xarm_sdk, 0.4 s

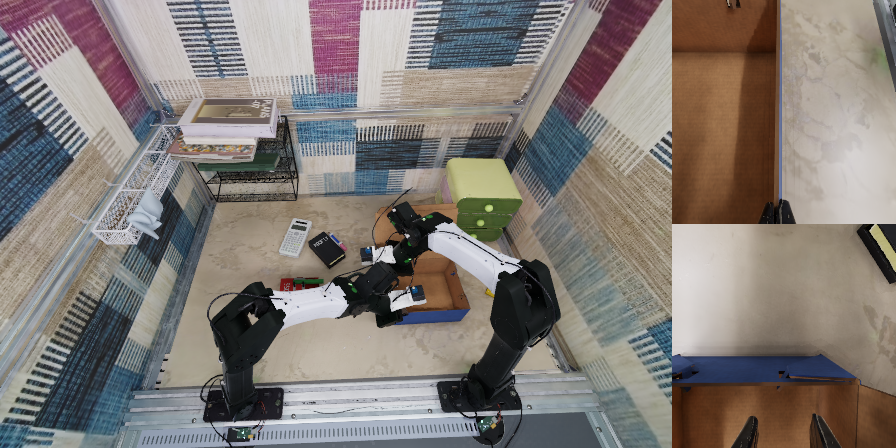R 313 -94 128, 3 38 -92, 100 2 5, 32. L 196 -132 95, 1 -71 -71, -100 -2 1, 2. Camera -109 46 883, 63 0 -78, -3 -100 -3
right.set_servo_cartesian([312.8, -93.6, 127.8, 177.2, -22.5, 92.3])
right.set_gripper_position(290)
left.set_servo_cartesian([195.7, -132.3, 94.6, 179.5, -45.0, -88.7])
left.set_gripper_position(22)

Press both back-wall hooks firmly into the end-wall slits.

right.set_servo_cartesian([314.5, -95.7, 98.0, 177.8, -23.0, 92.2])
right.set_gripper_position(294)
left.set_servo_cartesian([195.8, -132.3, 94.6, 179.5, -45.0, -88.6])
left.set_gripper_position(0)
